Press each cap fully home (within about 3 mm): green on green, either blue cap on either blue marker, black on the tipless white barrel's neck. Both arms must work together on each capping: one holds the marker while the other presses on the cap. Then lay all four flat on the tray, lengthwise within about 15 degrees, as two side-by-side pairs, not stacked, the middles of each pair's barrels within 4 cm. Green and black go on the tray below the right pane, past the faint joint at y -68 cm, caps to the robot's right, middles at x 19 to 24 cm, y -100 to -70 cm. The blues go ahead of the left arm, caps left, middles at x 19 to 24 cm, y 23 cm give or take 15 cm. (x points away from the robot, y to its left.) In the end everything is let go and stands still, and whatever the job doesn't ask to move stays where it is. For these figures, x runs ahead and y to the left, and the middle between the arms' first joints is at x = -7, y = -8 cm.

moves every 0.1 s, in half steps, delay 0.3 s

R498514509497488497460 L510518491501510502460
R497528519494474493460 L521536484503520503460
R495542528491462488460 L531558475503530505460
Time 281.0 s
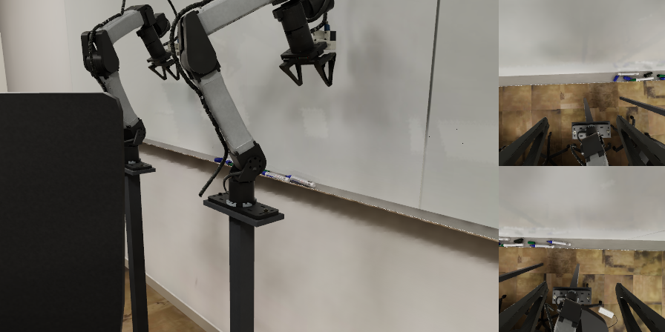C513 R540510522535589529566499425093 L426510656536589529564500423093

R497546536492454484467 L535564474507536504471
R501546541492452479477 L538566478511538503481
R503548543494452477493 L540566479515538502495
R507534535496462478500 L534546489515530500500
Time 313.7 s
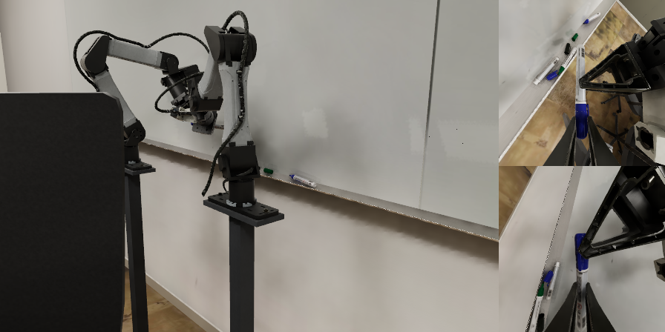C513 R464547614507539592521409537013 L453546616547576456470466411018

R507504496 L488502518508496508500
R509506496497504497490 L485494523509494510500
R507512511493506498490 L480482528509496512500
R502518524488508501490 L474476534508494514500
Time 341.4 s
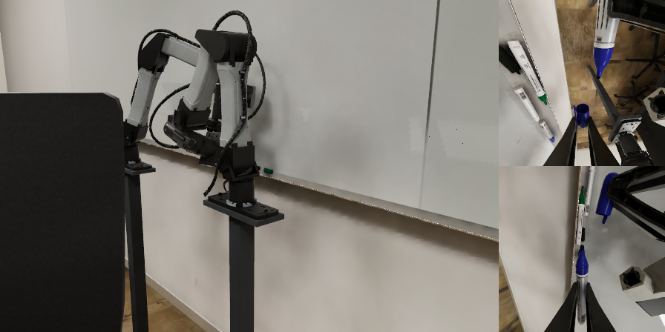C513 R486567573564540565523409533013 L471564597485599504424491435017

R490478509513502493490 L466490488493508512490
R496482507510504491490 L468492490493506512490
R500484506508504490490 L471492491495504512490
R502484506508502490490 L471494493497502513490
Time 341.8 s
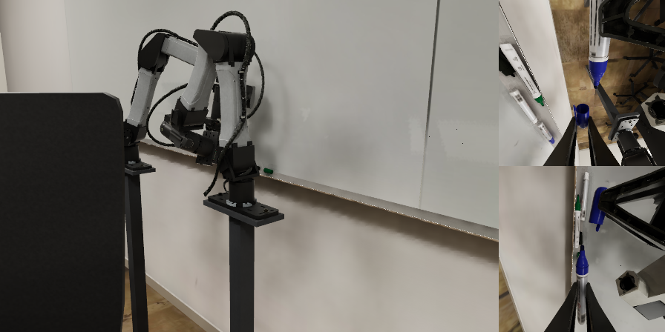C513 R483566574563538567524408530013 L469563596483598503423488438017

R503484503505502488490 L471496493497502511490
R503484503505502488490 L472496495497502511490
R502486501503502489490 L476496494497502511490
R502490499502502491490 L481498497498502509490
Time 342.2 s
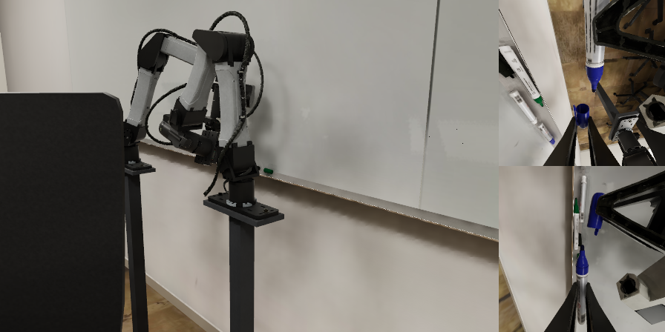C513 R482565575563538568525407528013 L469563595482598502422487439017

R502494499 L487500499
L494502500
hold
hold
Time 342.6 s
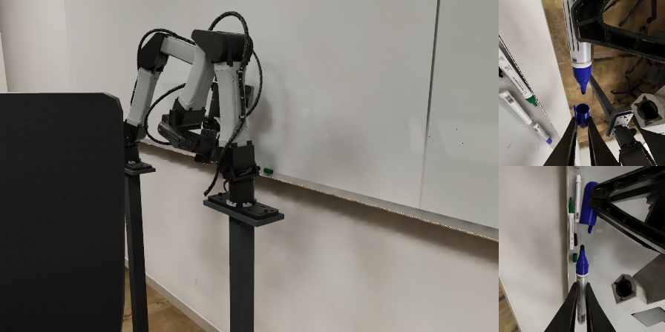C513 R482563575565533568522406525013 L466562594478598500422483440017

hold
hold
R495498505501500502490 L504498501499500498490
R492494508503500503490 L508492498499500496490
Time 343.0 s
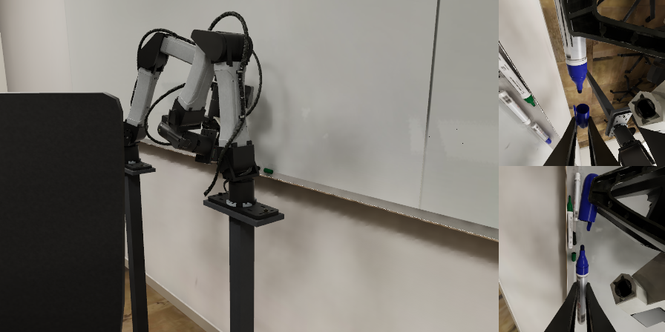C513 R483563575566533568520405526013 L466562594478597500422482440017

R489492513 L508490498498500494490
R489492513503500505490 L508488498498500494490
R490494511 L508486498498500492490
R490496511 L508488498498500494490
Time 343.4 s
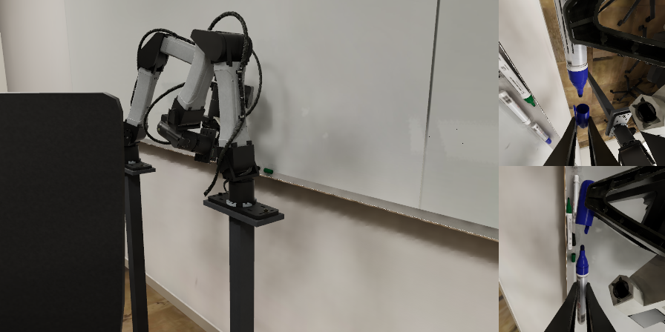C513 R482563576566533568521405525013 L466562594478597500422482440017

R490496511503500503490 L507488496498500494490
R494498508 L507492496
R499500502 L508494498
L508494498
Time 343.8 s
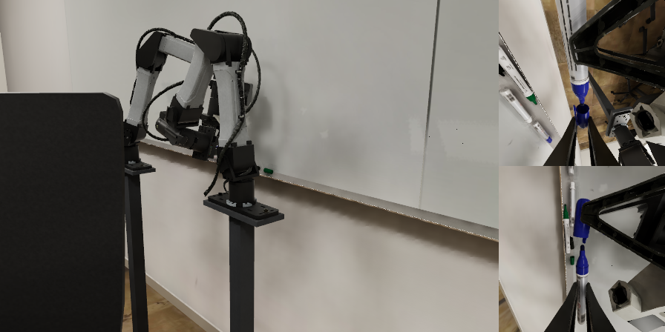C513 R480561578565532569523405523013 L466561594479598500422483440017

L508494498
L508494498
L506494498
L506494498
L504496499
hold
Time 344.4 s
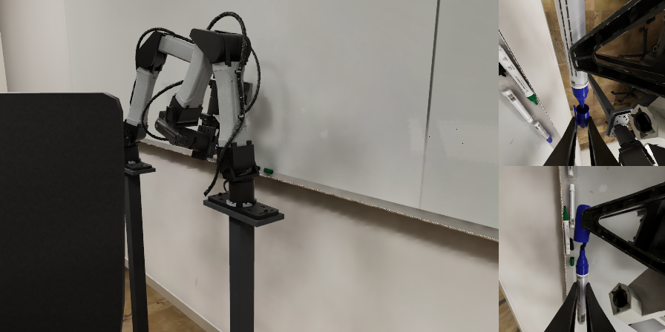C513 R480561578565532569523405523013 L466560594480598500421484440017

hold
hold
hold
R499500502 L498500501
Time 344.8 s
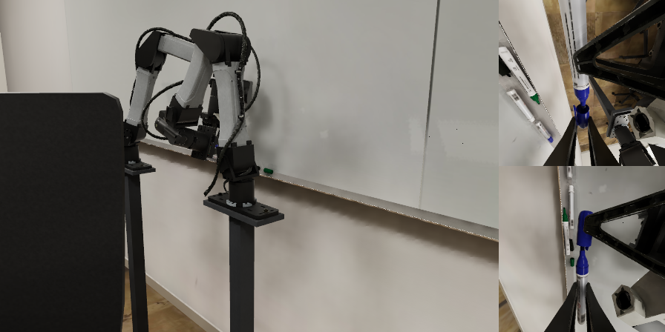C513 R480561579565532569524405522013 L467559594481598499421485440017

R496498507 L498498501
R491496513501500502490 L498494499499500498490
R486492518 L498490499499500496490
R481488524503500503490 L498488499
R479488524503500505490 L497488497498500494490
R479490524 L497492497
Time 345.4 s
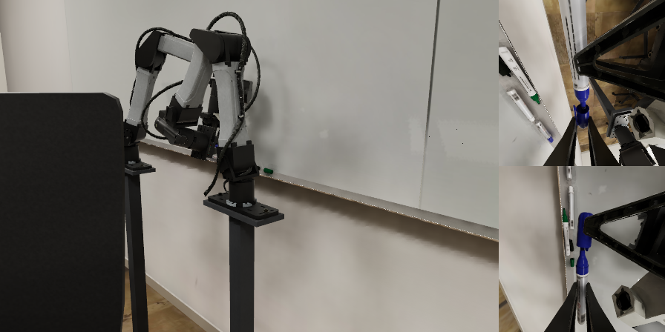C513 R479561579565532569524405521013 L467559594482598499421485440017

R481490524503500503490 L497492497499500496490
R474492526504498509490 L517494479491502488490
R466490528508496516490 L541496458482502478490
R455486533512494524490 L562492438471504470490
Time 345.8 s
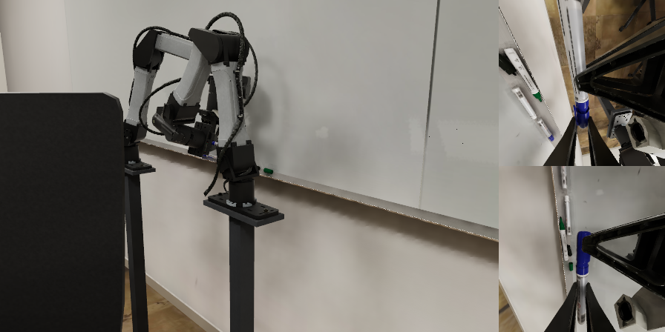C513 R476558582564531570526405519013 L466557594484599499421486441017

R448484537516492531490 L578490419464504464490
R452486537516492531490 L577490422464504464490
R453486535516492529490 L571490425466504466490
R453486535516492529490 L572490427466504466490
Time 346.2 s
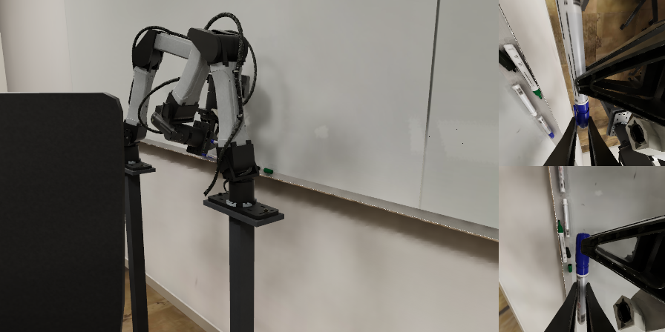C513 R476558584564531570526405518013 L466556594484599500420487441017

R453486535516492529490 L571490425466504466490
R453486535516494529490 L571490425466504466490
R462490529512494524490 L557494442474504474490
R471494524509496518490 L544496453480502478490
R476496521506496515490 L535498462483502484490
R476496521506496515490 L535498462483502484490
R482498517506498513490 L527500468486502487490
R485500514503498512490 L522500474489502489490
R487500514503498510490 L517500479492502492490
R489502511502498508490 L512500482492500494490
R490502509502498506490 L509502487495500495490
R494504508499500504490 L506502490497500497490
R495506505 L502502493
R497506505499500502490 L501502496499500498490
R495506505 L501502496
R495506505 L501504496
R495504505 L501504496
R495506505 L501504496
R495506505 L501502496
R495504505 L501504496
R495504503 L500502494
R495504503 L500502494
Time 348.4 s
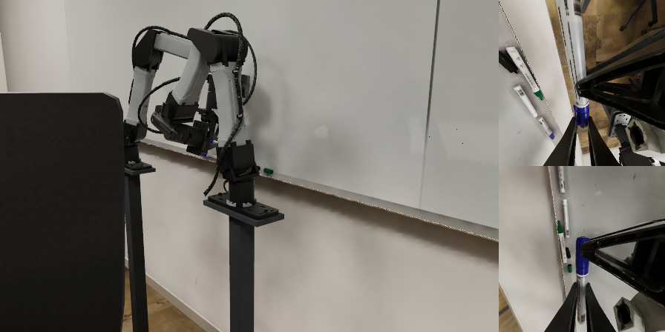C513 R475558584564531570526405518013 L466556594485599499420488441017

R497504503 L502502493
R496502501 L502502493
R498502501 L504500493
L504500493
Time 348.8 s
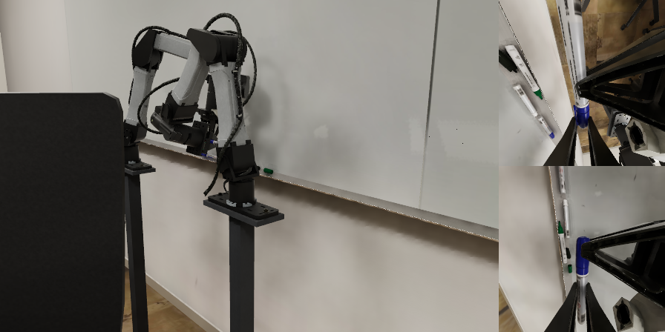C513 R475558584564531570526405518013 L466556594485599500420488441017

L504498493
L504500493
L505500495
L503498495
